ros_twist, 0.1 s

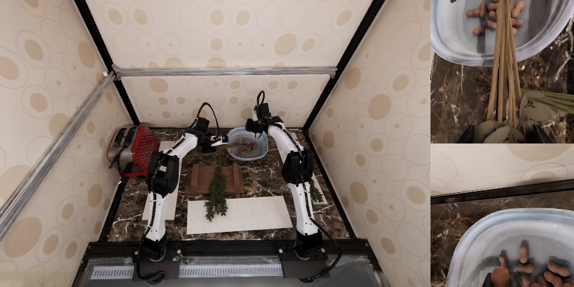R 616 -138 150, 61 28 -74, 3 -94 -34, 13. L 498 60 117, 36 -49 -80, -92 -6 -38, 50. Camera -127 67 896, 64 -1 -77, -1 -100 0

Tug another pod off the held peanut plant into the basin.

right_twist: {linear: {x: 0.006, y: -0.037, z: -0.183}, angular: {x: 0.01, y: 0.09, z: 0.23}}
right_gripper: {position: 0.011}
left_twist: {linear: {x: 0.000, y: 0.000, z: 0.000}, angular: {x: 0.00, y: 0.00, z: 0.00}}
left_gripper: {position: 0.012}
